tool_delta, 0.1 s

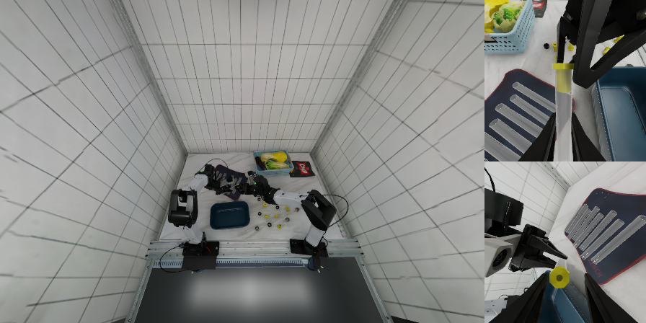R -24 786 443, -84 40 37, 53 75 39, 53. L -85 810 445, 76 65 6, 9 -1 -100, 18. Camera 923, 0 76 64, 100 0 0

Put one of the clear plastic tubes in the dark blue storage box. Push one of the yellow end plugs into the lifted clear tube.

R504496478502502499501 L503501494500499500485
